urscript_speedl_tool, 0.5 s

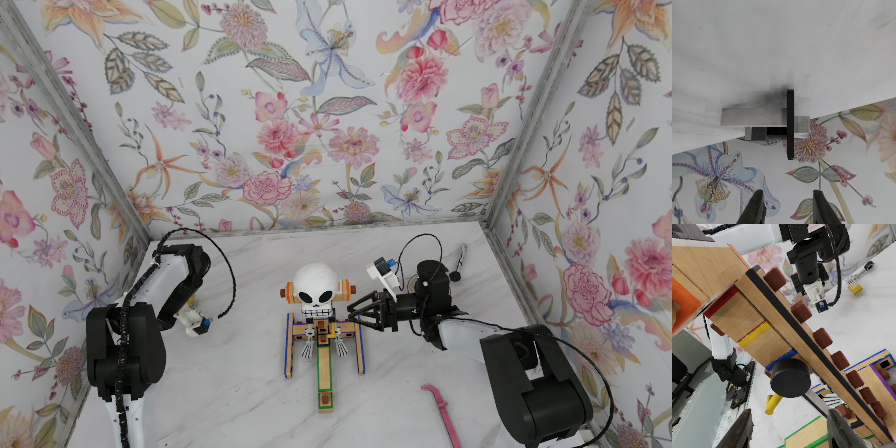R 21 685 393, -100 6 -7, -1 63 78, 46. L -474 779 419, -68 69 -23, 7 -26 -96, 31. Camera 866, -2 72 70, 100 2 0

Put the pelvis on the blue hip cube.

speedl(in_tool([0.000, 0.000, 0.000, 0.00, 0.00, 0.00]), a=5) # right
rq_move(129) # right
speedl(in_tool([-0.001, -0.001, 0.032, -0.03, 0.01, -0.03]), a=5) # left
rq_move(169) # left
